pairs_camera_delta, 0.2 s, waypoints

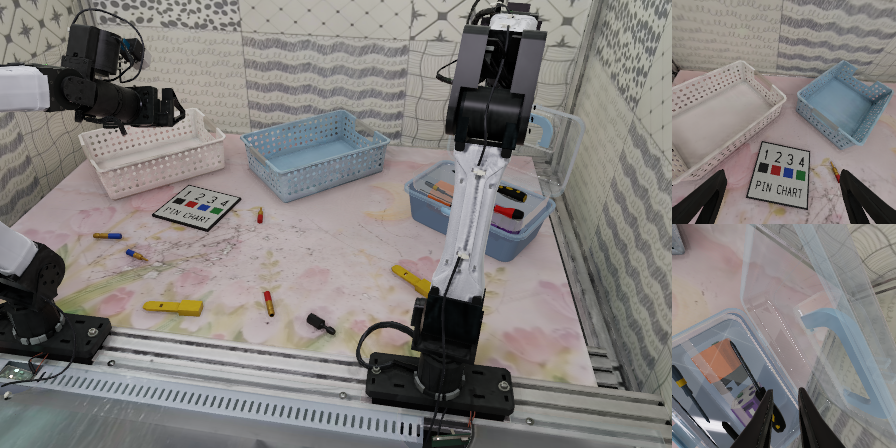R 304 -189 1005, 16 42 89, 92 -40 2, 22. L -333 -205 976, 27 -4 96, 96 3 -27, 94. Camera 638, 0 -81 -59

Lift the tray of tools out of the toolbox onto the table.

R: position x=-18 y=+45 z=-7 rotation rx=-14.0 ry=-11.8 rz=-4.2 grip=+1 | L: position x=+0 y=+0 z=+0
